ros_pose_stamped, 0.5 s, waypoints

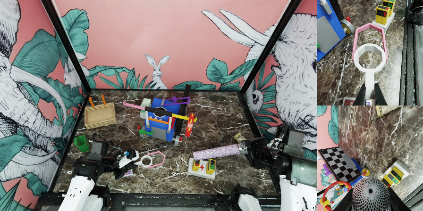R 162 -298 272, 60 12 -79, -75 -25 -61, 47. L 138 161 143, 24 -77 -59, -96 -28 -1, 12. Camera -122 55 888, 63 0 -77, 0 -100 1
right_pose: {position: {x: 0.1624, y: -0.2981, z: 0.2724}, orientation: {x: -0.759, y: 0.564, z: -0.218, w: 0.241}}
right_gripper: {position: 0.0473}
left_pose: {position: {x: 0.1383, y: 0.1609, z: 0.1427}, orientation: {x: 0.713, y: -0.537, z: 0.365, w: 0.265}}
left_gripper: {position: 0.0117}

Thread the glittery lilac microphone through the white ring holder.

right_pose: {position: {x: 0.1760, y: -0.2513, z: 0.3325}, orientation: {x: -0.826, y: 0.355, z: -0.301, w: 0.318}}
right_gripper: {position: 0.0030}
left_pose: {position: {x: 0.1346, y: 0.1579, z: 0.1435}, orientation: {x: 0.709, y: -0.537, z: 0.361, w: 0.279}}
left_gripper: {position: 0.0000}
